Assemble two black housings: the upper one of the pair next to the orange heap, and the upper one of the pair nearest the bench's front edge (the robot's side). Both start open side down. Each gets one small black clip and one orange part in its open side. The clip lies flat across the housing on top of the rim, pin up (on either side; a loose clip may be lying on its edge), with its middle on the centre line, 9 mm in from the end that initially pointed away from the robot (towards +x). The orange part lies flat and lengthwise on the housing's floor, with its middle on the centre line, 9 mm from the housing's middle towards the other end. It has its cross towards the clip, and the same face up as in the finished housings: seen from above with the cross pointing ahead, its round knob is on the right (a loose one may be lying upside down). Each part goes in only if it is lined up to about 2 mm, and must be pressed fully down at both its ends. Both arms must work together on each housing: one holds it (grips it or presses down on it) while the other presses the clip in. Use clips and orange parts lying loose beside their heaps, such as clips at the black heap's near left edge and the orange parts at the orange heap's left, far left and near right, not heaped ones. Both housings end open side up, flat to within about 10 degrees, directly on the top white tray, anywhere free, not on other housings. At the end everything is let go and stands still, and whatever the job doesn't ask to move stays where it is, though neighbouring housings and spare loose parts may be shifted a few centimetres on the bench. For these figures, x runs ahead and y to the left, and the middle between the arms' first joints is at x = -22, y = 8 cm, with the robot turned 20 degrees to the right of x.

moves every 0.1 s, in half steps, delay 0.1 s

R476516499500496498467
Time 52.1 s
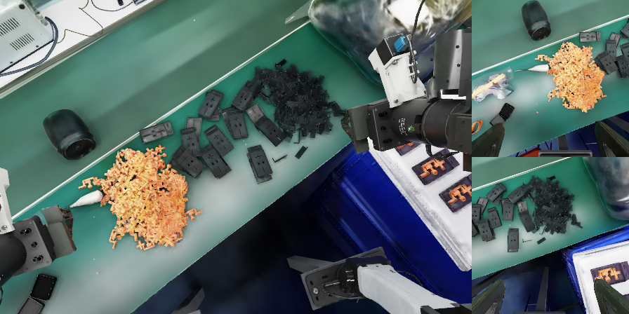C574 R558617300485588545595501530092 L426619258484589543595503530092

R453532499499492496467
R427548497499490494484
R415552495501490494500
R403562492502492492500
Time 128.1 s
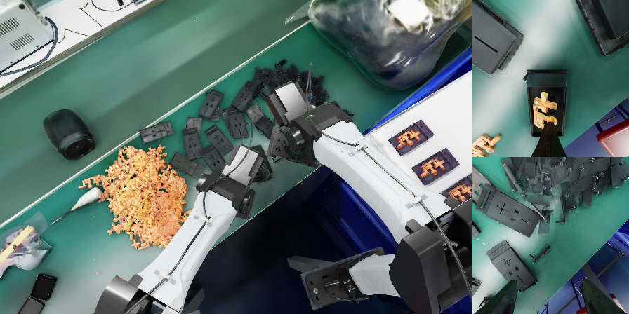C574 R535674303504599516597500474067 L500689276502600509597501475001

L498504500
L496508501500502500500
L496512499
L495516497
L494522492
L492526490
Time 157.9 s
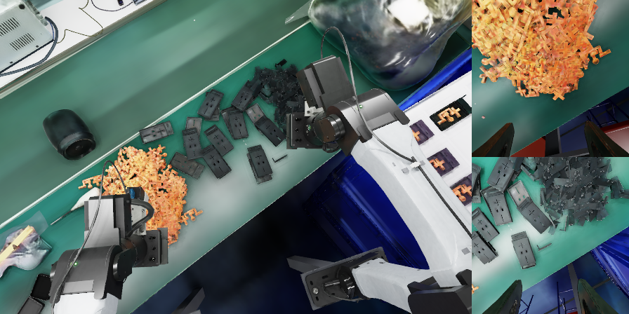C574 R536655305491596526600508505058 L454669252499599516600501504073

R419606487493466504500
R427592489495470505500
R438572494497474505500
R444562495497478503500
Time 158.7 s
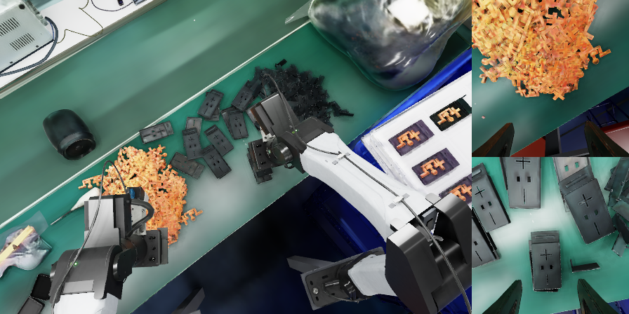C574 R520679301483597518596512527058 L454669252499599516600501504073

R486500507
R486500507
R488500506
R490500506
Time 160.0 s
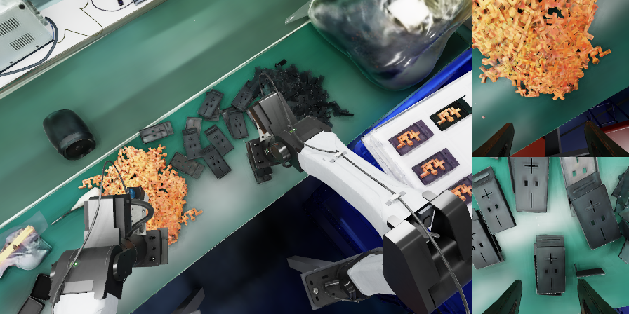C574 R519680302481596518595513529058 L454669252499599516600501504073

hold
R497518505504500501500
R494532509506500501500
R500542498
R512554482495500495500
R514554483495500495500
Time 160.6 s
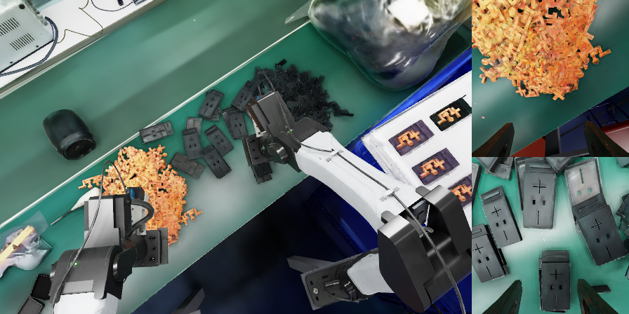C574 R515681306477594524594515531058 L454669252499599516600501504073

R514548483495500495500
R514544483495500495500
R515538481495500495500
R515536481493500494500
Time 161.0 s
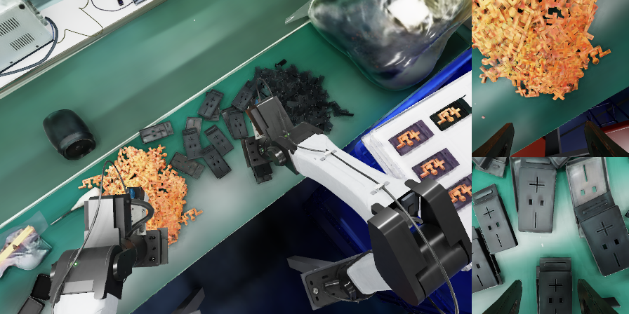C574 R515685307476594525594515531058 L454669252499599516600501504073

R514538483494500492500
R512540482494500492500
R514536483493500494500
R517530481493500494500
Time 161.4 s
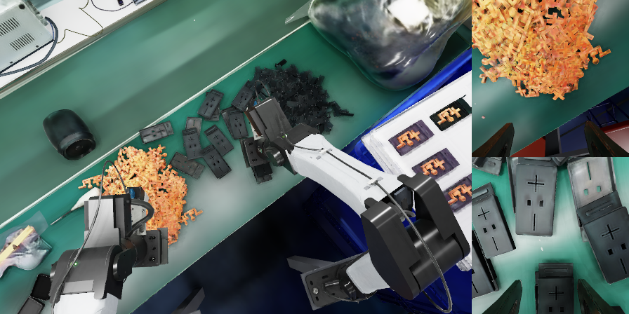C574 R514688308476594525594515531058 L454669252499599516600501504073

R517526479493500494500
R517524479493500494500
R517524479493500494500
R517524479493500494500
R514518485495500495500
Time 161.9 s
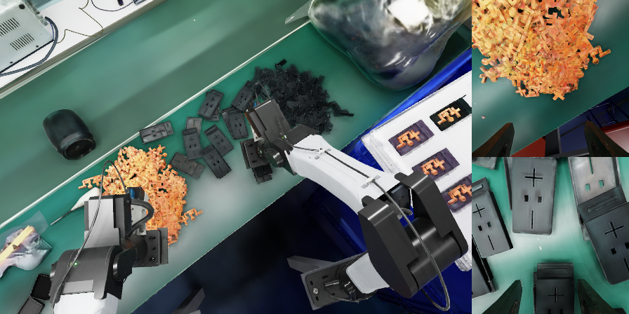C574 R515689306477594524594515531058 L454669252499599516600501504073

R508510492
R505504497
R504502499
hold
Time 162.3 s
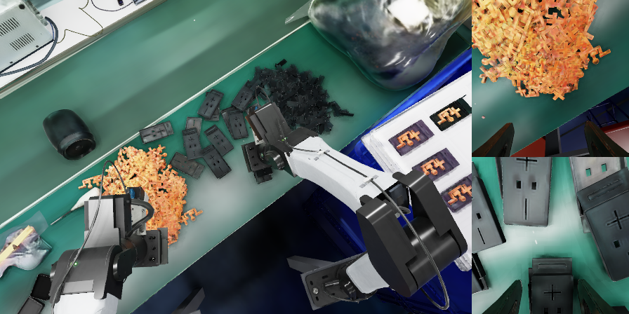C574 R516691305478595522594514531058 L454669252499599516600501504073

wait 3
R502500500500500500474
R500500500500500500474
R500500500500500500487
R500500500500500500492
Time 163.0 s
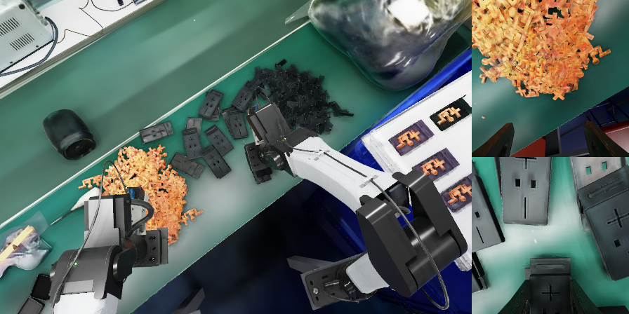C574 R516691305478595522594514531040 L454669252499599516600501504073

R500500500500500500492
R500500500500500500492
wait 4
R500496500
R500492500
R500484500 L514496503506494491500
R500474502 L525492506512486482500
R497438503 L543488508519478472500
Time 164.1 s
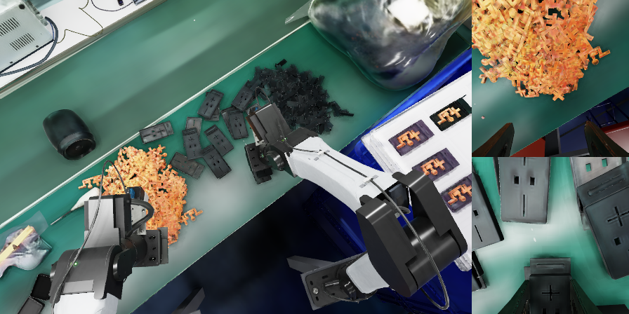C574 R516691304479595521594514531040 L455669252499598518600500505073

R494402507503502505490 L556488505521472462500
R483388510504504528490 L567490501523466454500
R469386518502508552490 L578490501522462448500
R469406501493512566490 L584486501523462444500
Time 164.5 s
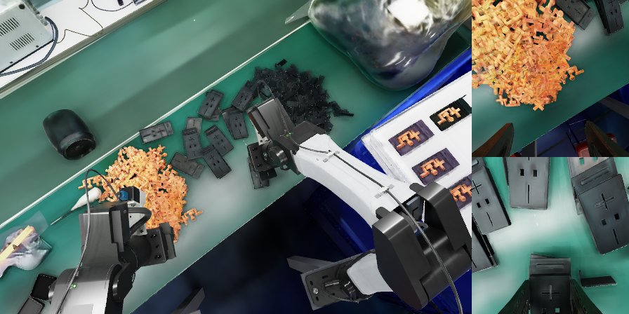C574 R518683302478596517594517530040 L461665256511593534597482517073

R468424487483510572490 L584488501522460439500
R467436472479508575490 L582488498520460439500
R467440466476508577490 L579492496516458438500
R465436463476508577490 L575492497514458438500
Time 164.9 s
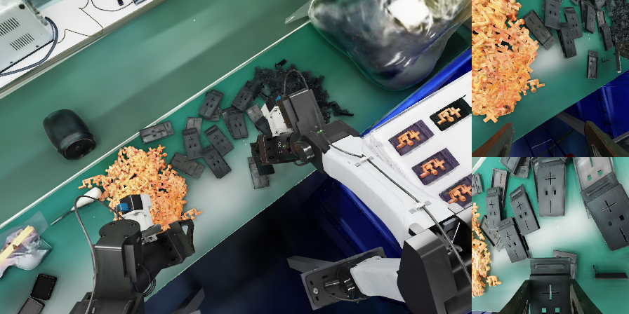C574 R517675302450585515586547521040 L473661259527579556584453526073

R466430461474506578490 L570496498512456439500
R470430462474506578490 L564500498512456441500
R472430461472506578490 L553504500511452443500
R475428457470504577490 L544506504511448445500
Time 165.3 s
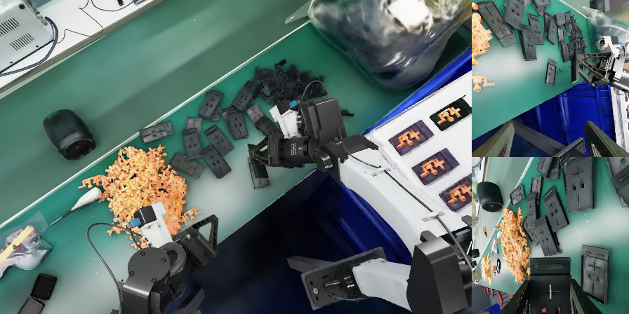C574 R514669299423563512564576511040 L488656261540557572560425526073

R477428456468504577490 L537506510510444447500
R481434457468502569490 L529506515512442447500
R488444454462500559490 L523508518514440450500
R491454459460498548490 L519516517513440454500
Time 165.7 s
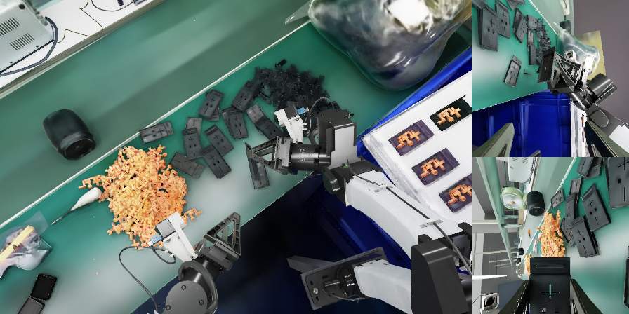C574 R511662296406531515532594506040 L501651262542532585528406521073

R496464464460496540490 L515516516512440456500
R498480473464496524490 L506522520511444461500
R501498480464496512490 L499528522509450469500
R501496488478496505490 L488540534504462484500
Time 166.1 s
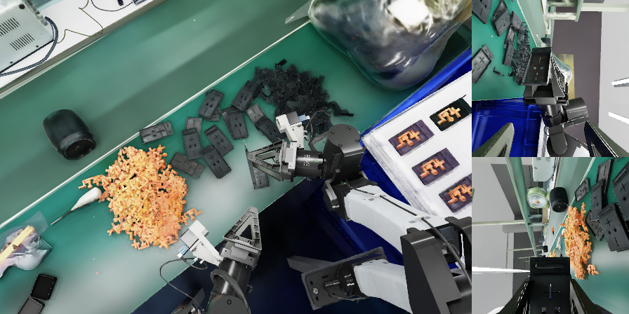C574 R510657293402514513514599496040 L511650265528512595497401514073

R499492494489496504490 L488548542499476496500
R501492494495496503490 L490528533500486498500
R501492496 L496508519500492498500
R501494496 L498494508
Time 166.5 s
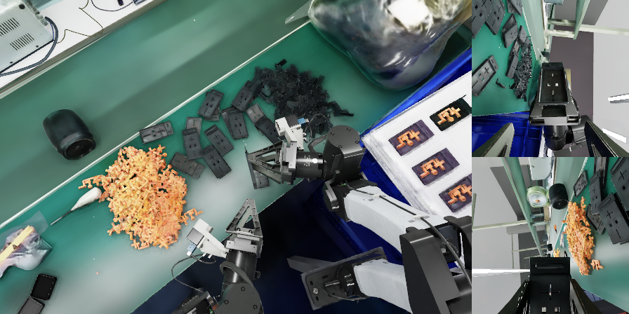C574 R510657292402514511512599490040 L510657270517511598492401513073

R500494498 L499490506
R500494500 L499492506
R500496502 L499492506
R500496502 L497494505
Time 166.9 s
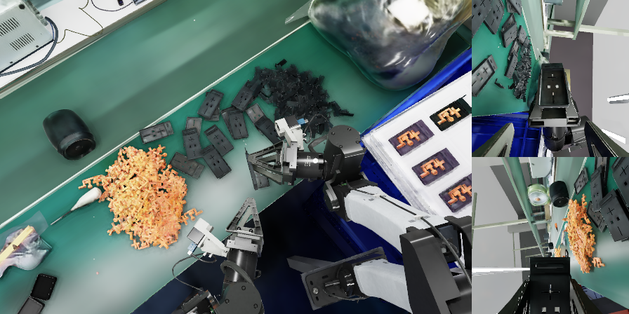C574 R510656291401513510512599488040 L510657270517511598491401512073

R500496502 L497498503
R500496502
R500496502
R500496502
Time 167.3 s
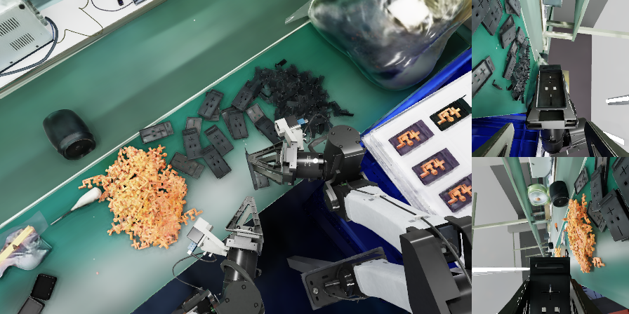C574 R510656291401513510512599488040 L510656271516510598490401512073

R500496502
R500496502
R500496502 L503500515
R500496502 L504502528500498500500
L507504532
L510504527498502500500
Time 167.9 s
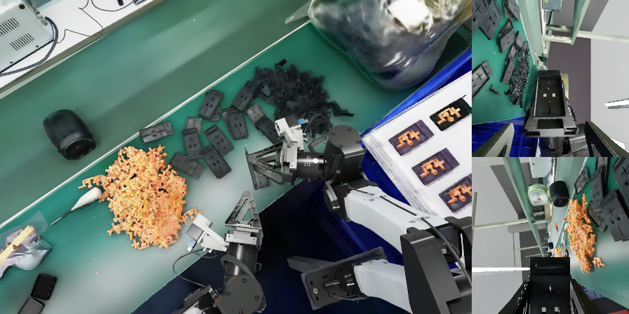C574 R510656291401513510512599488040 L509656274512510599490401512073

L512500519
L515502516500506498500
L513508515498506500500
L513508515498506500500
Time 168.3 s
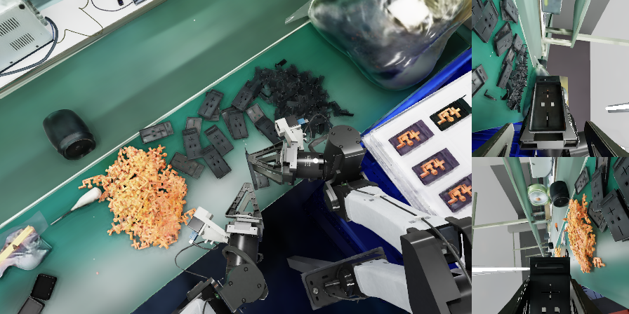C574 R510656291401513510512599489040 L509656278510511599489401512073

L515502516500506498500
L515504514500508500500
L512504509500508500500
L512502503500508500500
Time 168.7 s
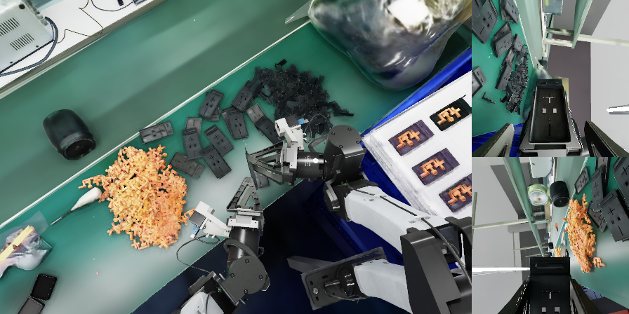C574 R510656291401513510512599489040 L509657281510511599489401512073

L512502501500506500500
L513502499500506500500
L511502498500506500500
L511502498500506500500
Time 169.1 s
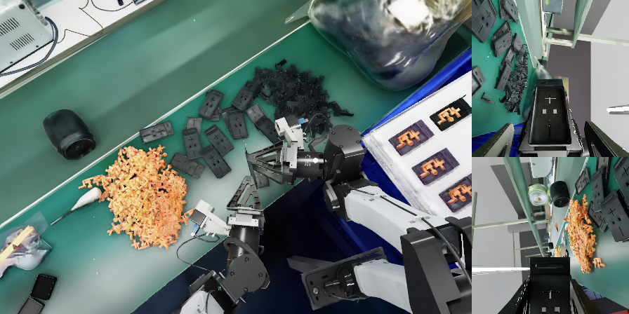C574 R510656291401513510512599489040 L510657281511511599489401512073

L509502498
L507502497
L504500499
hold
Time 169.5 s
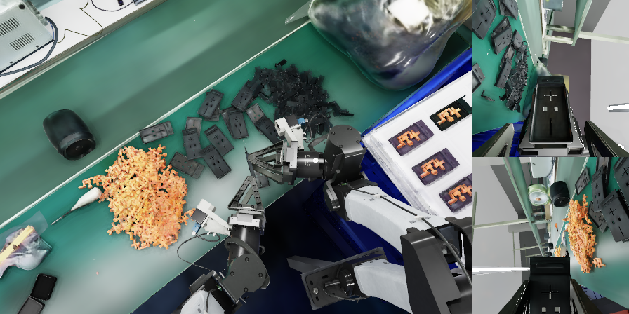C574 R510656291401513510512599489040 L511657281513511599489401512073

L502500499500502502460
L500500500500500502460
L500500500500500502479
L500502500500500502491
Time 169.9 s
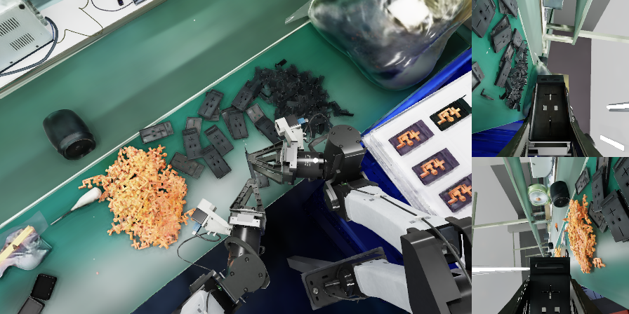C574 R510656291401513510512599489040 L511657281513511599488401512041

L500502500500500502491
L500502500500500502491
L498502500
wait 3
R500500500500500500516
R500500500500500500516
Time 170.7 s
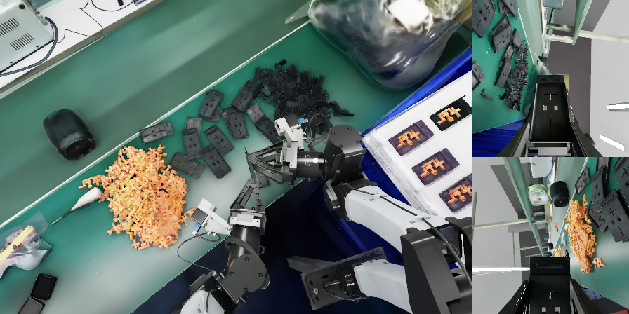C574 R510656291401513510512599489042 L511657281513511599489401512040

R500500500500500500511
hold
hold
hold
